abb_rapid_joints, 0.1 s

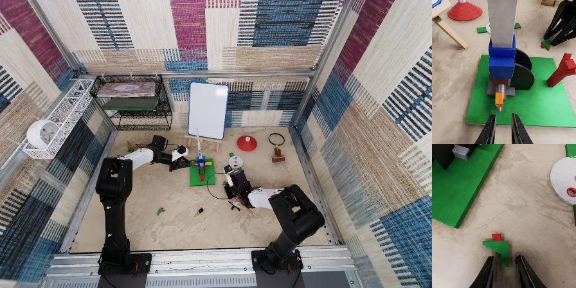R joints 29 93 34 10 2 1, 330 -134 13, 58 29 -76, 44 -90 -1, 24. L joints -10 128 89 -28 56 62, 441 81 53, 5 -86 -51, -100 -7 3, 19. Camera -107 -65 902, 62 -1 -78, -2 -100 -1
T_ROB_R: MoveAbsJ [28.6,93.3,34.4,10.5,1.7,1.3], vmax, fine, tool0;
T_ROB_R: g_MoveTo 23.7;
T_ROB_L: MoveAbsJ [-10.5,128.5,89.3,-27.7,56.3,62.5], vmax, fine, tool0;
T_ROB_L: g_MoveTo 19.0;

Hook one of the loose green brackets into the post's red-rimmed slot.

T_ROB_R: MoveAbsJ [28.5,95.6,35.6,10.7,1.6,0.7], vmax, fine, tool0;
T_ROB_L: MoveAbsJ [-9.0,113.8,72.8,-19.7,51.0,52.9], vmax, fine, tool0;
T_ROB_L: g_MoveTo 19.3;
